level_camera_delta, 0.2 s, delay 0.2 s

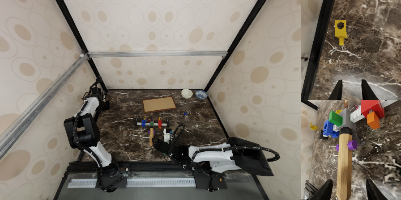R 42 716 216, -54 58 61, 73 68 0, 52. L -370 673 460, -12 93 34, 96 2 29, 31. Camera 799, 0 77 63, 100 0 0

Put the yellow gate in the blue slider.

R498491503503503502501 L470521531491502495499
